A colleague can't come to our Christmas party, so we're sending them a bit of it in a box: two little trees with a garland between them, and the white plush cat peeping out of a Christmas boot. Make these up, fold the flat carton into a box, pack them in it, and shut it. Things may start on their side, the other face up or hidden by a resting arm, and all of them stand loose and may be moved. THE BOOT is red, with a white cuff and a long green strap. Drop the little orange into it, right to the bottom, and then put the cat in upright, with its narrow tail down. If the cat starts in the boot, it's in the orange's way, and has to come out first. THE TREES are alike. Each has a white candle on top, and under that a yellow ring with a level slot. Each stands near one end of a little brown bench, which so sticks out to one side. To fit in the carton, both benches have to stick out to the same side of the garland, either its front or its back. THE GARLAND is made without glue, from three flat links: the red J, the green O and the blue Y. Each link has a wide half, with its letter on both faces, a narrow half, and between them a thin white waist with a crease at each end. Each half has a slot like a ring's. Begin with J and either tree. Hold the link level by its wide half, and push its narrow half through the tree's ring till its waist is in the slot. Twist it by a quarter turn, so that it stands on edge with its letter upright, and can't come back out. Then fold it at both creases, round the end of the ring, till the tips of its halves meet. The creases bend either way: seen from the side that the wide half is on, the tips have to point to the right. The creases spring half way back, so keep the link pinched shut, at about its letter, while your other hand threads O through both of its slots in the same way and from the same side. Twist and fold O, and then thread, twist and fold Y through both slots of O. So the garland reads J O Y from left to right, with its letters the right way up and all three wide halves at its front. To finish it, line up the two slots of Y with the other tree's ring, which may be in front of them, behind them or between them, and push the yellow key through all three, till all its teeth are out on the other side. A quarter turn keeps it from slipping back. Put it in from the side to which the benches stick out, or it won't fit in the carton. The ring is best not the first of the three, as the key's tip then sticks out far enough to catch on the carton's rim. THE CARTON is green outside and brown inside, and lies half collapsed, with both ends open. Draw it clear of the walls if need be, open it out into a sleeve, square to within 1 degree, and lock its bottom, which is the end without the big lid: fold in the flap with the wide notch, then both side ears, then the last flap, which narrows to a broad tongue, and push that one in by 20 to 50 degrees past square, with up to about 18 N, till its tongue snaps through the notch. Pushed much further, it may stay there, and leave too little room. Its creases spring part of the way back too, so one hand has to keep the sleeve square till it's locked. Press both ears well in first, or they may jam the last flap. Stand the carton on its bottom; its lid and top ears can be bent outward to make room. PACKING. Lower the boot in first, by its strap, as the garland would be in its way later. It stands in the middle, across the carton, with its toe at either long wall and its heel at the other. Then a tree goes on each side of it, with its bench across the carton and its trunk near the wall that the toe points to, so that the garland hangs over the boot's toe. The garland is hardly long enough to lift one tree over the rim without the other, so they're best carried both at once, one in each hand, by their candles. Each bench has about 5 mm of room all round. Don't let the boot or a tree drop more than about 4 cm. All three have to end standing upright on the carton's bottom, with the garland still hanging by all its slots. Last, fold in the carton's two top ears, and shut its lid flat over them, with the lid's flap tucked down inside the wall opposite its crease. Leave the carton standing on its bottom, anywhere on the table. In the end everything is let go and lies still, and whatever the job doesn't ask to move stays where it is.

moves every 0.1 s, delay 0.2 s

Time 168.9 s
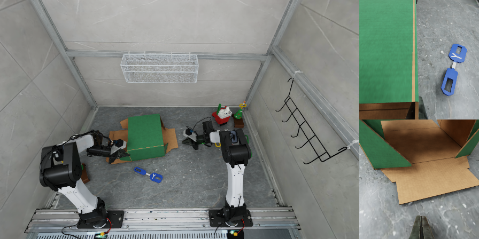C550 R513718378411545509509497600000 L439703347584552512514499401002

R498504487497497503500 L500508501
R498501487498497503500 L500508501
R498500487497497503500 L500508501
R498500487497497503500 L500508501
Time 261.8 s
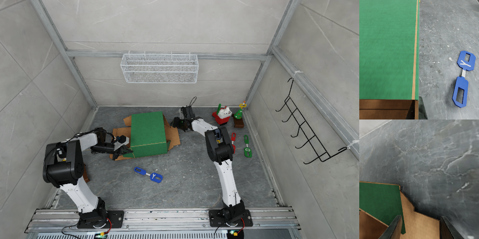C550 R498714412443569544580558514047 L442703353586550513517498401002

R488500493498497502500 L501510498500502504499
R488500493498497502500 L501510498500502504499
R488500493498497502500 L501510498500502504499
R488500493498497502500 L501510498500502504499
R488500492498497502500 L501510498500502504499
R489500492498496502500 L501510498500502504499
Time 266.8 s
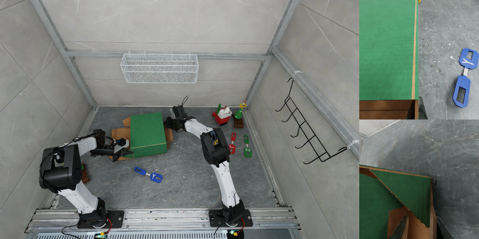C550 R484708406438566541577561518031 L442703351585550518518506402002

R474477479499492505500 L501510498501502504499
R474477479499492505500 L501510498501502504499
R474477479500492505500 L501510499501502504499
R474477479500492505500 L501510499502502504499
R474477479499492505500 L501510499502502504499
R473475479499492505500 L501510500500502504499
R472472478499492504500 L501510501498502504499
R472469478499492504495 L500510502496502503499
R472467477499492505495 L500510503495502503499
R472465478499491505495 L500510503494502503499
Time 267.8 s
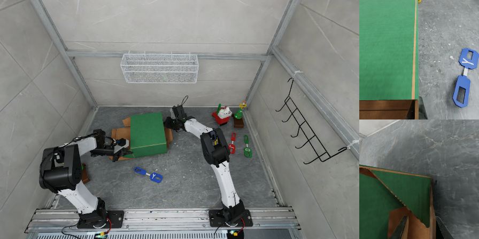C550 R483707406439567541578560518029 L442703351585550518517505402002

R475464480499492505500 L500510503494502503499
R477462481499492505500 L501510502496502503499
R476461482500492505500 L501510501497502504499
R476463483500492505500 L501510500499502504499
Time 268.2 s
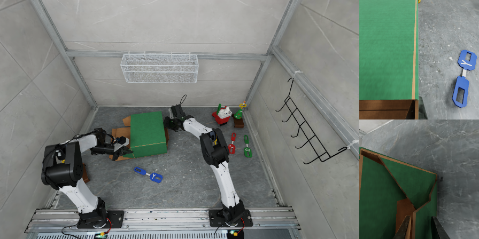C550 R482706404439569539578560517025 L442703353586550515517499402002

R476465484501493506500 L501510500499502504499
R483463486502494505500 L501510500499502504499
R489461489503495505500 L501510500499502504499
R496458490503497504500 L501510500499502504499
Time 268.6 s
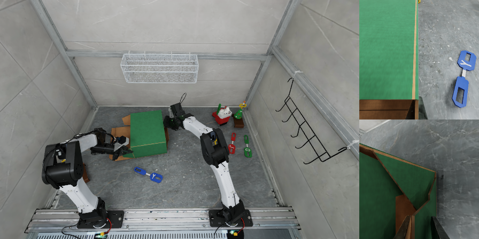C550 R482704404439570538579560516024 L442703353586550515517499402002

R502454492502498503500 L501510500499502504499
R508451494503499502500 L501510500499502504499
R514449497503501501500 L501510500499502504499
R519446500505501501500 L501510500499502504499
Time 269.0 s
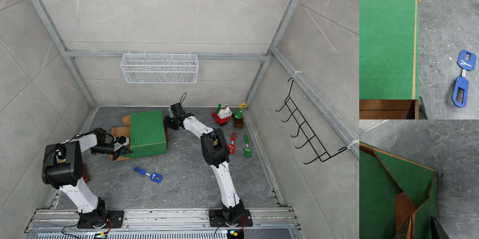C550 R483703402440571536579559515024 L442703352586550514517499401002

R521445502506502501500 L501510500499502504499
R522446505507502502500 L501510501499502504499
R522448506508502502500 L500510500499502504499
R521451507508502502500 L500510500499502505499
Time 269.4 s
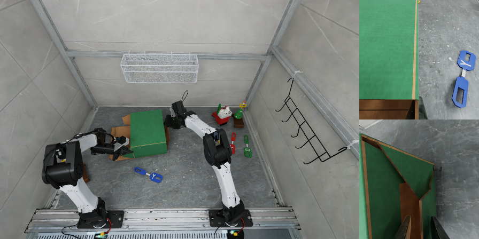C550 R486698400440573534579559513024 L442703352586549514517499401002

R520454508508502501500 L500510500499502505499
R520457508508502501500 L500510500499502505499
R520457508509502501500 L500510500499502505499
R521456508509502501500 L500510500499502505499
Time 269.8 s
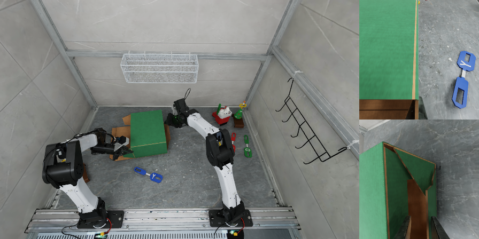C550 R487695400440573533579560514024 L442703352586549514517499401002

R521456508509502502500 L499510500499501505499
R519459508509503501500 L499510500499501505499
R520466510508504500500 L499510500499501505499
R520476511507505498500 L499510500499501505499
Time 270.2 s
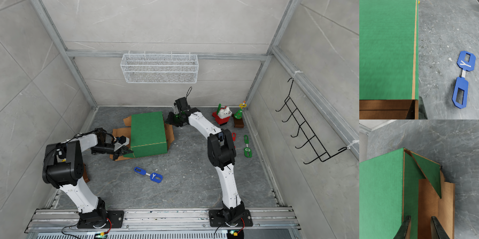C550 R488689399437570533577562517024 L443703353586549514516499401002

R521481512506505498500 L499510500499501505499
R522482512506505497500 L499510500499501505499
R522482512506505497500 L499510500499501505499
R522482512506506497500 L499510500499501505499
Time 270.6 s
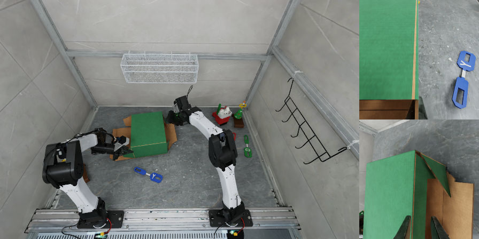C550 R488688398436569533576562517024 L443703353586549514516499401002

R522482512506506497500 L499510500499501505499
R522482513506506497500 L499510500499501505499
R522482513506506497500 L499510500499501505499
R522482513506506497500 L499510500499501505499
R522482513506506497500 L499510500499501505499
R522482513506506497500 L499510500499501505499
R520483511505505497500 L499510500499501505499
R517485509505505498500 L499510500499501505499
R510491506503503498500 L499510500499501505499
R504498502 L499510500499501505499
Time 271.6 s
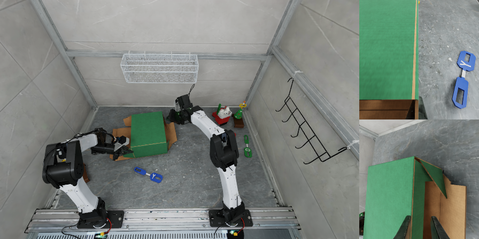C550 R491684401438568538577561517024 L443703353586549514516499401002

R503502502 L499510500499501505499
R503502501 L499510500499501505499
R503502501 L499510500499501505499
R502502501 L499510500499501505499
